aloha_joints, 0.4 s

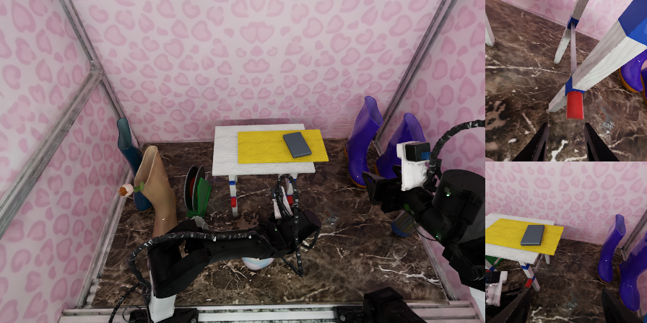R joints 15 44 79 -53 3 0, 229 -257 417, 92 19 -34, 20 -98 1, 73. L joints -66 108 71 -8 -44 -61, 294 -83 143, 84 -19 -52, 2 -92 38, 39. Camera -119 55 892, 64 1 -77, -1 -100 -2
[-1.156, 1.886, 1.246, -0.142, -0.768, -1.063, 0.42, 0.260, 0.774, 1.375, -0.927, 0.058, 0.004, 0.78]

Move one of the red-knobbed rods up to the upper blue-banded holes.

[-1.103, 1.945, 1.287, -0.048, -0.713, -1.001, 0.43, 0.260, 0.774, 1.375, -0.930, 0.058, 0.004, 0.79]
